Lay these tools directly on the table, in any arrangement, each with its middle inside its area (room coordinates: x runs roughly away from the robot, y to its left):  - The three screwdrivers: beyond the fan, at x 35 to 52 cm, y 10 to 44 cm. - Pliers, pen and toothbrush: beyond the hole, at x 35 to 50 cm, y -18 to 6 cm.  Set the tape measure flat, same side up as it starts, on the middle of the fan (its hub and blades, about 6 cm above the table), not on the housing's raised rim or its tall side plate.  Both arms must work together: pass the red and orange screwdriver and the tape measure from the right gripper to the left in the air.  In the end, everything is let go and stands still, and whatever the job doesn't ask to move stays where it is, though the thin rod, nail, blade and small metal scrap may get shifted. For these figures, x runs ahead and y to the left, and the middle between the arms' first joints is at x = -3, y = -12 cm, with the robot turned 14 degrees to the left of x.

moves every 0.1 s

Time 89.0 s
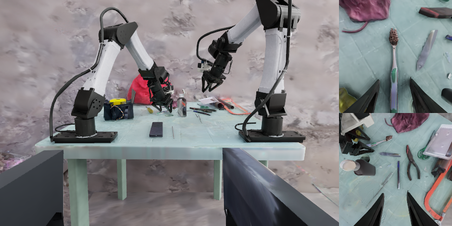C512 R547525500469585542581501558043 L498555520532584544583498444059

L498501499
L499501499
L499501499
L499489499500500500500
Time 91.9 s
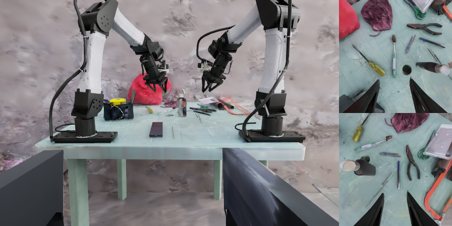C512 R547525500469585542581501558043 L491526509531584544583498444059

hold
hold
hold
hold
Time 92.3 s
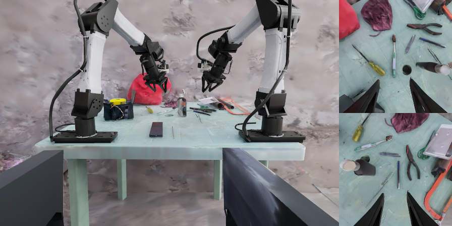C512 R547525500469585542581501558043 L491526509531584544583498444059

done
